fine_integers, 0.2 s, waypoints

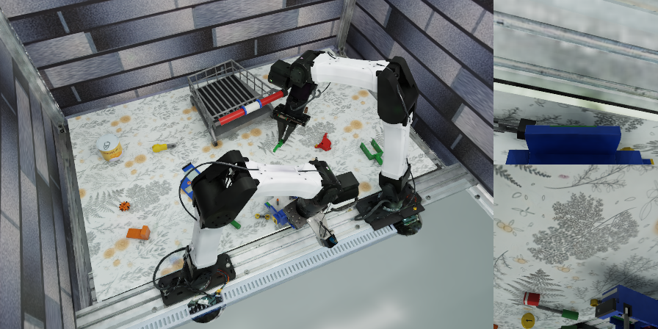R 266 -66 125, -22 38 -90, -78 -63 -7, 12. L 39 -6 69, 27 2 -96, -22 97 -5, 48. Camera -344 303 955, 55 -22 -81, -38 -92 0
26648,-6632,12456,-25691,12038,5295,1212,3922,-611,6911,-3313,28436,-206,4825

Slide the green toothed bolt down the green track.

24357,-4207,13359,-27560,9126,4326,700,3238,1351,7245,-2274,27167,1571,3802
